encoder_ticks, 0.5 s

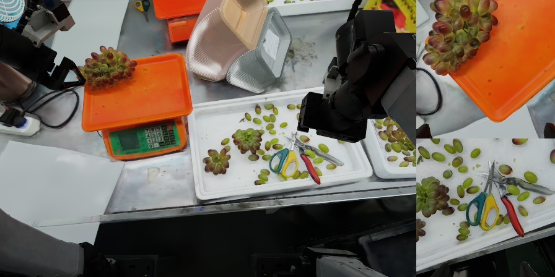R joints -4 79 67 -66 0 11, 270 -232 227, 20 -2 -98, -27 -96 -4, 57. L joints 18 104 102 -70 16 49, 398 291 281, 37 -17 -92, -54 -84 -6, 93. Camera 50 -29 654, 43 3 -90, -1 -100 -4
2002,2947,2807,1298,2053,2177,57,2251,3230,3204,1254,2226,2605,93

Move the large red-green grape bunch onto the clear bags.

2031,3063,2706,1423,2055,2306,43,2262,3444,3412,1218,2271,2826,93
